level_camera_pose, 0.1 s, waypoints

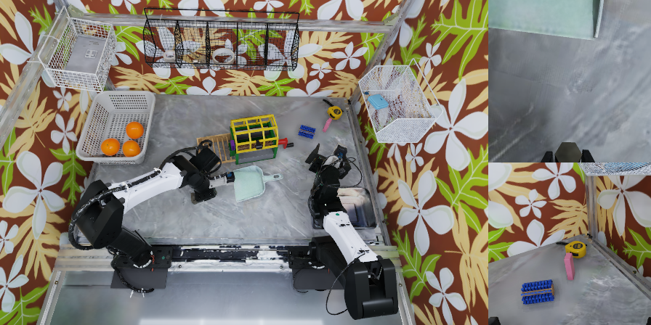R 319 779 483, 36 13 92, 92 13 -38, 92. L -99 899 376, 27 96 9, 23 2 -97, 16. Camera 981, 2 87 49, 100 -2 0
R580695371536513592592513462092 L475725344527596509523502403016

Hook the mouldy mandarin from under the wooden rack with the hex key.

L479718346543588519536503407002
